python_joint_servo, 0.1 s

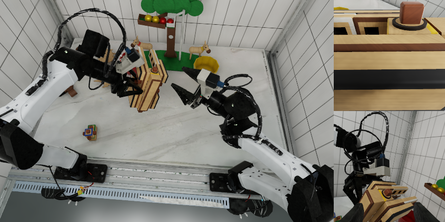R joints 32 58 30 47 -32 -2, 233 -57 361, 40 87 28, 87 -46 20, 60. L joints -19 78 75 -55 44 34, 262 86 270, 11 -78 -62, -93 -30 21, 63. Camera -147 -41 847, 48 3 -88, 7 -100 1
right.servo_j([0.559, 1.006, 0.519, 0.824, -0.561, -0.034])
right.gripper.move(0.060)
left.servo_j([-0.336, 1.367, 1.317, -0.964, 0.769, 0.586])
left.gripper.move(0.063)

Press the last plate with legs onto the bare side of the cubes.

right.servo_j([0.598, 0.951, 0.498, 0.622, -0.414, 0.072])
right.gripper.move(0.059)
left.servo_j([-0.355, 1.354, 1.216, -0.730, 0.788, 0.056])
left.gripper.move(0.021)
